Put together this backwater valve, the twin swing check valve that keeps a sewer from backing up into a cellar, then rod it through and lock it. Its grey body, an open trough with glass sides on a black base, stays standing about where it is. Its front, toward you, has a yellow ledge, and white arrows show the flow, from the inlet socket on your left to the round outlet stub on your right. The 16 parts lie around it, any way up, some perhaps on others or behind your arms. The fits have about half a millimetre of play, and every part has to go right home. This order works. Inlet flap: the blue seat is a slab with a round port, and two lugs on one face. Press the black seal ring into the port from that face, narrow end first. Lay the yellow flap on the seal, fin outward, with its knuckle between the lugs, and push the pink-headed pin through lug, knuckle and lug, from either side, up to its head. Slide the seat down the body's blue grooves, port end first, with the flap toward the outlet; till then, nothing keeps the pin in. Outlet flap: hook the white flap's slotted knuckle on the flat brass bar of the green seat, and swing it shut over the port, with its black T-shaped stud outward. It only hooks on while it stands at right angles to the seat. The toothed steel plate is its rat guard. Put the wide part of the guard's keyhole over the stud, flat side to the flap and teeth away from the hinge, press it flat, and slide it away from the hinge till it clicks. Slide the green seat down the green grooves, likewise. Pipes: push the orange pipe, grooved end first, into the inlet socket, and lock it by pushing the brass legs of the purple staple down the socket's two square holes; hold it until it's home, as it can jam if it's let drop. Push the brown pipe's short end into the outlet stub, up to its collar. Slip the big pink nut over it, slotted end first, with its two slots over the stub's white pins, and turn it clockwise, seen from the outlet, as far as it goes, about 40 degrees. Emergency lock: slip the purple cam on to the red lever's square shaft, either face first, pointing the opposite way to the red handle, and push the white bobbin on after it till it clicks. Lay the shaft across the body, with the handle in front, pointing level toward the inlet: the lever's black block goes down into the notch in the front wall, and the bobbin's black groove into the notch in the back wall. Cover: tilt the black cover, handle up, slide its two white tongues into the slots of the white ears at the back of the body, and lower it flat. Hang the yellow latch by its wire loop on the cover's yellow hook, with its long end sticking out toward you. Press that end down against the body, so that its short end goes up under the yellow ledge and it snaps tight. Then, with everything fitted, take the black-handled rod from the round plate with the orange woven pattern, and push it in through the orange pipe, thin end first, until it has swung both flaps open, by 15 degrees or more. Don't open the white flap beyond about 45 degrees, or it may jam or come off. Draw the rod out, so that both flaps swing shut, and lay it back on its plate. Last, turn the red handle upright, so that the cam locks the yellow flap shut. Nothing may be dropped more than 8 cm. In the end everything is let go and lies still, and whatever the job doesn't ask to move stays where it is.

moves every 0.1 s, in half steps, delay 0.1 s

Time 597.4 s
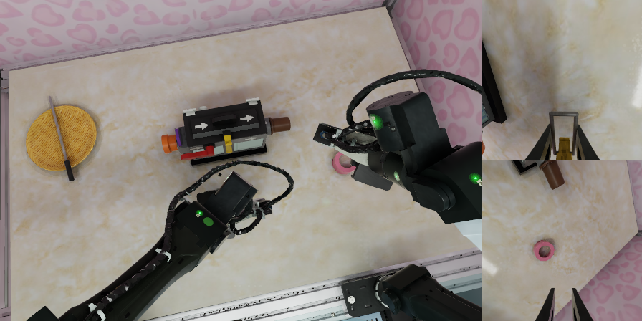C574 R561640297499588548532454583017 L491684274504596529513528405022

L533450555537460452490
L533446555537460452490
L532444557539460452490
L531440561540458450490
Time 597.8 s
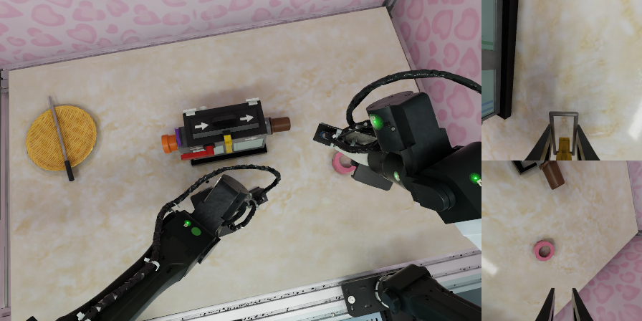C574 R561640297499588548532454583017 L493684279514589543537535414022

L529438562542458451490
L529434564544458451490
L529430562544458451490
L529426564544456451490
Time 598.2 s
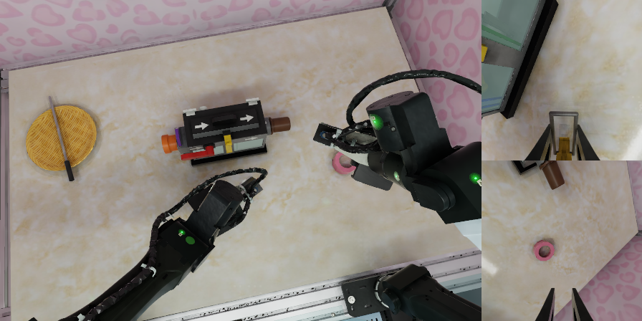C574 R561640297499588548532454583017 L494683283519581555557537427022

L529424564546456450490
L527424564546456450490
L523428561544456451490
L526434558544458451490
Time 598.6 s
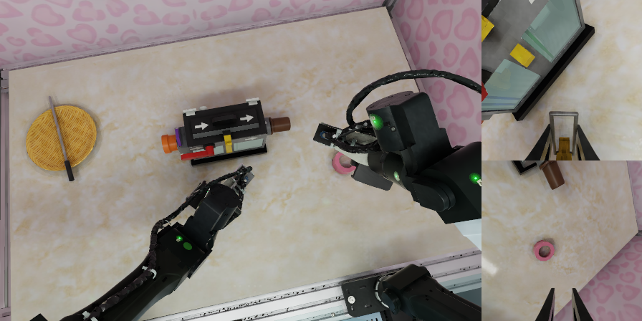C574 R561640297499588548532454583017 L494680290519569570576535445022

L527440554542458451490
L523444551541458453490
L519438550542458451490
L519438540536468460490
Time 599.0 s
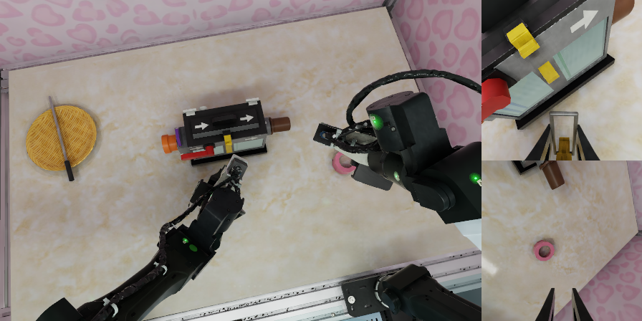C574 R561640297499588548532454583017 L495678296515556582589528465022

L515438537534470462490
L516442534531472463490
L517446532531472465490
L518448532531472465490
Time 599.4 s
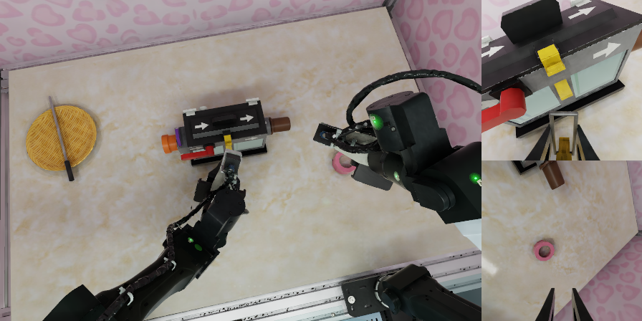C574 R561640297499588548532454583017 L495675300509546588596520479022

L518442532533472463490
L520438534534472462490
L520434532531476465490
L523434529528482471490
